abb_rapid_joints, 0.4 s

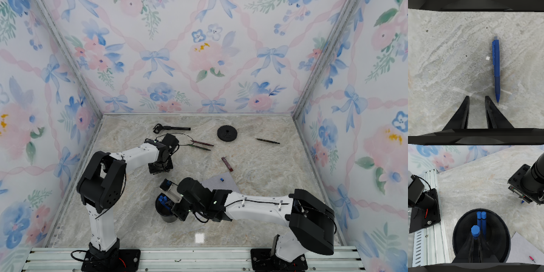R joints 66 89 53 -3 -5 4, 164 99 135, 24 74 -63, 92 -39 -11, 9. L joints -27 113 75 -43 -18 -43, 370 175 29, 26 20 -94, 32 -94 -11, 28. Camera -126 -18 888, 63 -1 -78, -1 -100 1
T_ROB_R: MoveAbsJ [66.0,88.9,52.6,-2.8,-4.6,4.1], vmax, fine, tool0;
T_ROB_R: g_MoveTo 9.3;
T_ROB_L: MoveAbsJ [-26.8,112.6,75.1,-43.4,-17.9,-43.2], vmax, fine, tool0;
T_ROB_L: g_MoveTo 27.8;

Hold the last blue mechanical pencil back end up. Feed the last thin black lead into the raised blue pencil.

T_ROB_R: MoveAbsJ [66.0,88.9,52.7,-3.6,-4.3,4.1], vmax, fine, tool0;
T_ROB_R: g_MoveTo 0.0;
T_ROB_L: MoveAbsJ [-27.2,114.4,78.6,-40.6,-18.7,-45.6], vmax, fine, tool0;
T_ROB_L: g_MoveTo 28.0;
